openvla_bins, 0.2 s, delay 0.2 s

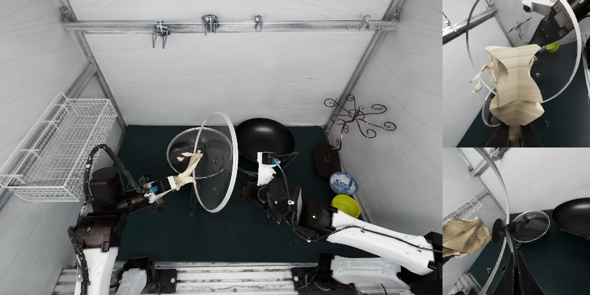R 59 80 658, -55 -47 69, 79 -2 62, 5. L -130 106 625, 77 -25 59, 39 91 -13, 9. Camera 883, 1 -65 -76

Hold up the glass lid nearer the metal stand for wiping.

127 129 127 128 128 128 0 128 128 129 128 128 128 0
